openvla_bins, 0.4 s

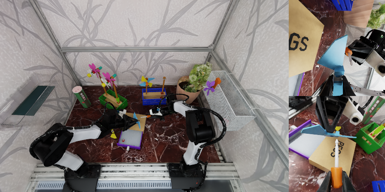R 39 140 856, -89 33 32, -21 -91 37, 17. L -60 172 826, 87 -1 50, 32 -75 -58, 14. Camera 878, 0 -65 -76

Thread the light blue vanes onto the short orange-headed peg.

128 128 128 128 128 128 0 128 128 128 128 128 128 0
